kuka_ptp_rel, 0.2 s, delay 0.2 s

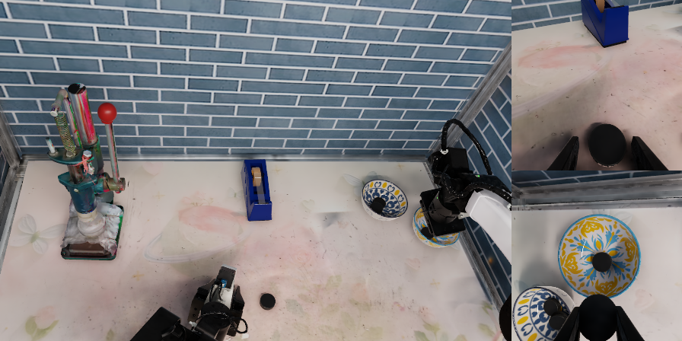R joints -5 119 102 -53 19 78, 468 -409 113, 27 -36 -89, -96 -9 -25, 33. L joints -35 117 29 64 -12 -5, 371 88 17, 85 -35 -39, -38 -93 -1, 52. Camera 3 194 888, 61 -19 -77, -12 -98 14

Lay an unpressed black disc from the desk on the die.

R: GRIP(20.2)
L: PTP_REL {A1 -3.94, A2 -7.57, A3 -6.23, A4 -2.09, A5 -3.15, A6 -1.57}
L: GRIP(51.6)
